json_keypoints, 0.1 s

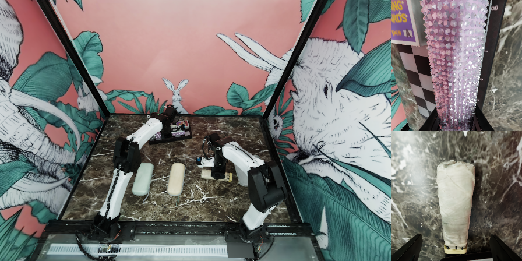R 274 -183 75, 1 0 -100, 99 -15 1, 81. L 529 115 59, 39 10 -92, -89 -20 -40, 36. Camera -119 -60 889, 63 -1 -77, 1 -100 1
{"right": {"points": [272.8, -183.0, 194.7, 224.1, -175.1, 74.3, 323.9, -190.2, 75.2]}, "left": {"points": [482.8, 103.6, 169.1, 504.2, 109.8, 47.9, 554.4, 121.1, 70.3]}}

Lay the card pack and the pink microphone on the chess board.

{"right": {"points": [272.9, -183.0, 194.8, 224.7, -175.1, 74.3, 323.6, -190.1, 75.3]}, "left": {"points": [483.0, 106.4, 166.9, 512.5, 112.4, 48.9, 549.5, 120.8, 65.9]}}
